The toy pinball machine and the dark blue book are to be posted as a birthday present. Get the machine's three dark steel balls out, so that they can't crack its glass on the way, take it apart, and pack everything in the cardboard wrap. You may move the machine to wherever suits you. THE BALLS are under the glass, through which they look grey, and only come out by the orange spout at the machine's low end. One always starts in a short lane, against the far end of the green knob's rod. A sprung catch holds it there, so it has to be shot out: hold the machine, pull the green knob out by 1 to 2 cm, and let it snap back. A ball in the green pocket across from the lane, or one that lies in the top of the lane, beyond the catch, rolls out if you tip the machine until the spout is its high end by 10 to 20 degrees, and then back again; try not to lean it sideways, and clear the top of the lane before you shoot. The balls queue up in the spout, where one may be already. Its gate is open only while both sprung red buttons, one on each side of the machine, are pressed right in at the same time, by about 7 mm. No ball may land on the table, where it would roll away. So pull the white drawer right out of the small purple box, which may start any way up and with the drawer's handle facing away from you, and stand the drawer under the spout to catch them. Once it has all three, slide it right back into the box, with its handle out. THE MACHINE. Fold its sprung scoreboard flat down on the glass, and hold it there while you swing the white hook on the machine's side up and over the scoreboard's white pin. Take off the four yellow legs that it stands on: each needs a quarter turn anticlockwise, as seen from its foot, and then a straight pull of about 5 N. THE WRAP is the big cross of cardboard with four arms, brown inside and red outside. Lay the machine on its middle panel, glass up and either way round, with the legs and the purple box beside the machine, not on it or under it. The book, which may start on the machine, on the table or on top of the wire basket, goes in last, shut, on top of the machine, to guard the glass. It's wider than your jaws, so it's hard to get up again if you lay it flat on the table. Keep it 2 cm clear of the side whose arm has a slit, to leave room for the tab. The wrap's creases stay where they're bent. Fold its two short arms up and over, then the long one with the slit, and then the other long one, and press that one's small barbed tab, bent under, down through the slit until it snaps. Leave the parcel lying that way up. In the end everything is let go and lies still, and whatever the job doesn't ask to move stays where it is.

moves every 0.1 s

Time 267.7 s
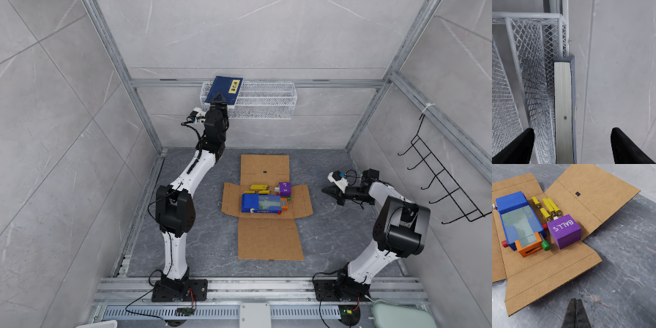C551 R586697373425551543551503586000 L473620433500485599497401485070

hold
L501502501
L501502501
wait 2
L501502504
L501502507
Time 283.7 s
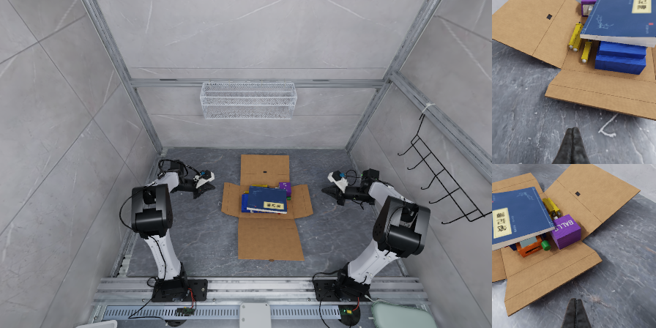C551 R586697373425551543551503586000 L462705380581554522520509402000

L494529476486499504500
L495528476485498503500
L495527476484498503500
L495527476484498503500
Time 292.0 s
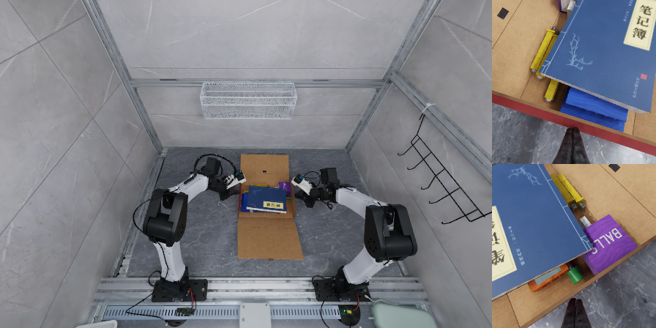C551 R556708372441572536555503584000 L491707374567573514525495403000

R478500502 L521504499503502501500
R476504501501496503500 L520509499503503499500
R476501500501495505500 L519508499503503498500
R476499499502494506500 L518507498502503498500
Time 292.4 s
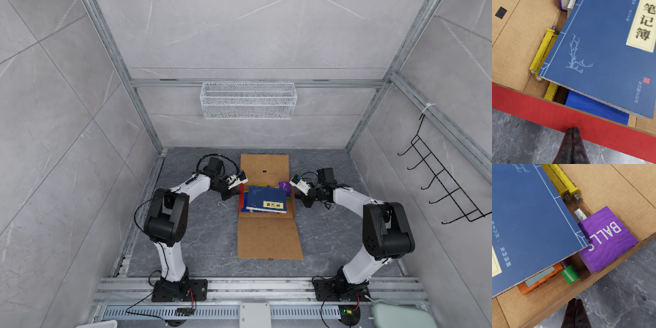C551 R556711373447576537557500582000 L492707374565574515526496404000

R476494497502494507500 L517507498502503498500
R475492497502494507500 L517507497502504498500
R478480495502493507500 L514496496503504498500
R481468493502493507500 L511484495503504498500
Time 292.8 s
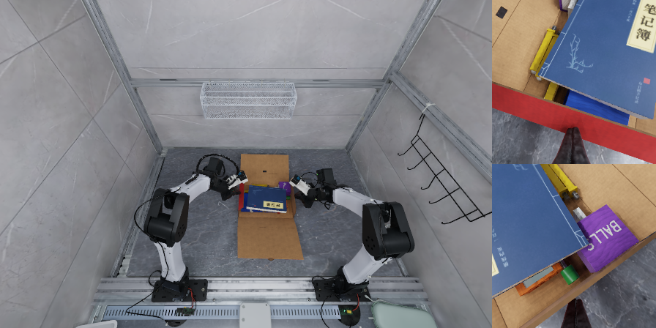C551 R557711373447576537558500582000 L492707374565574515527496404000

R484454493502493507500 L508473491503503498500
R487442494503493508500 L506462487503501497500
R491443511506493511500 L503458483504499496500
R495453526508493513500 L501456482505497495500
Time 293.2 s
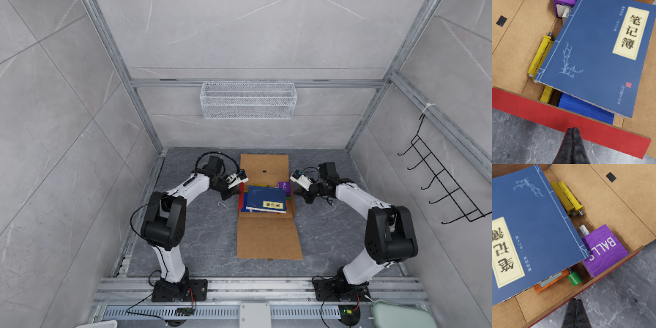C551 R555700374442573535554502584000 L492701371566574515527496404000

R499467536507494514500 L500462479505496495500
R504483541506495513500 L499473474502495495500
R503489541506495513500 L499480472501494496500
R502487543508495513500 L500481473502493495500
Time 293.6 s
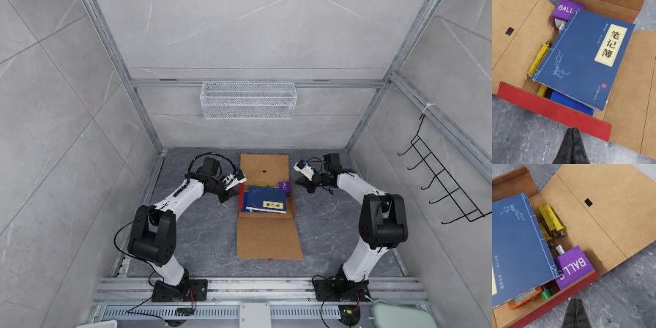C551 R557699386434566536552506585000 L491693364567572519532495405000

R499483533509495511500 L501483482504495496500
R500483536511495511500 L501482485506494496500
R501485539511495512500 L501481486507493496500
R504489547512495513500 L500481481507492496500
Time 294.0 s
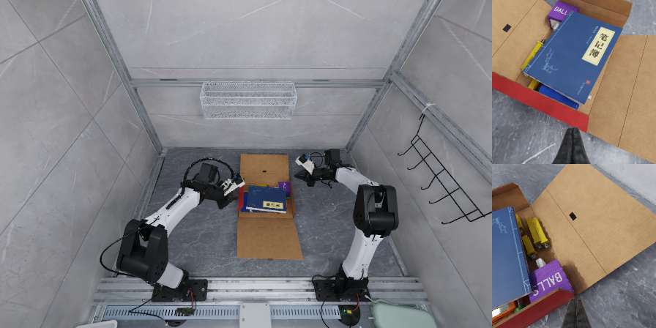C551 R559700397428559537550507587000 L490691357567570522537494407000

R503489536510496510500 L501481487507493496500
R502491534510496510500 L500481489507493495500
R501490536511496511500 L499483487507492495500
R503494545512495512500 L499483482506491495500
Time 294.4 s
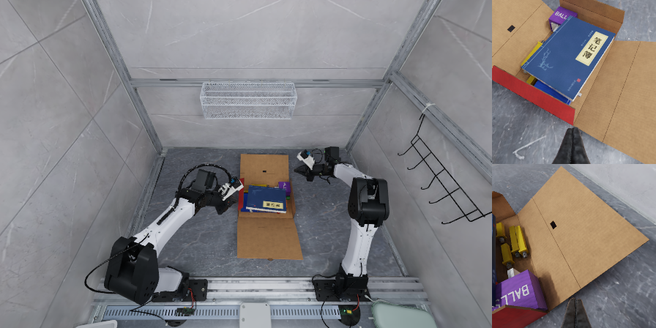C551 R560703408423551538547506588000 L489687351567568528543494410000

R504494534509497510500 L500483487507493496500
R505496533509497510500 L502485497507495497500
R504496533509496511500 L501491504506497498500
R503496538510496511500 L502496504505498498500
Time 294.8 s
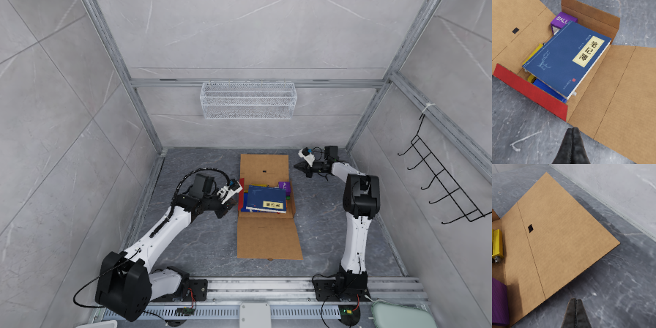C551 R563708418419543539546505589000 L489684348567567532547495412000

R503501533508497511500 L502495503505499498500
R502501526506497510500 L502495503505499498500
R501497522507497508500 L502495503505499498500
R501493520507497507500 L502495503505500498500
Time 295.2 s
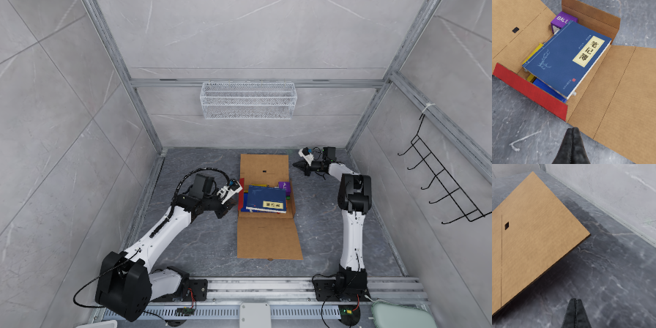C551 R564714426416537539544506590000 L489684348567567532547495412000

R501489514506498506500 L502495503505500499500
R500490511505498505500 L502495503506500499500
R498492507505499504500 L503495503506500498500
R497493507505499503500 L502495503505500498500
